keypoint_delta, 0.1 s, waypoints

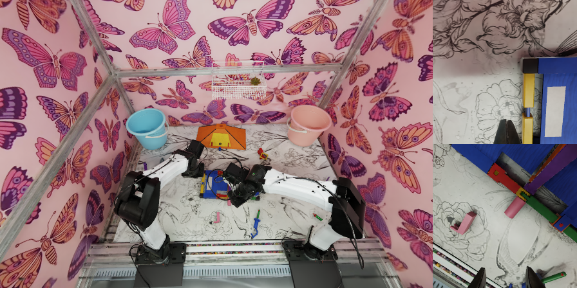R 70 753 297, -21 98 7, 81 13 56, 34. L -118 794 449, 3 96 28, 100 -1 -7, 0. Camera 872, -1 78 63, 100 2 0

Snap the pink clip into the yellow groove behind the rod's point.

R431497483525511513551501475 L499501499499501499499501499
